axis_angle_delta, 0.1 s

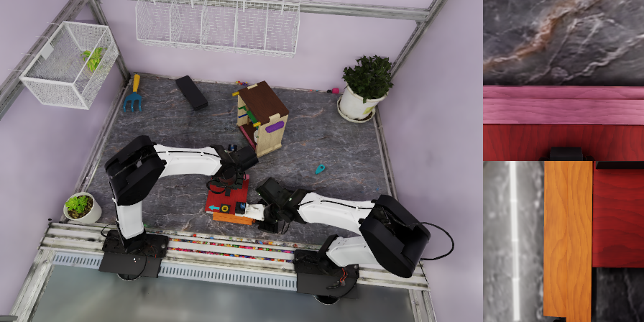R 112 -75 14, -1 43 -90, 100 -3 -3, 0. L 244 32 27, 25 -1 -97, -4 -100 0, 18. Camera -160 -30 888, 50 3 -87, 10 -100 2

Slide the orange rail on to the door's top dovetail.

right position: 0.5 1.2 0.1; rotation: 0.29 -0.83 -0.48 1.8
left position: -0.1 0.2 -0.3; rotation: 0.99 0.11 0.04 0.3; gripper: 0.0
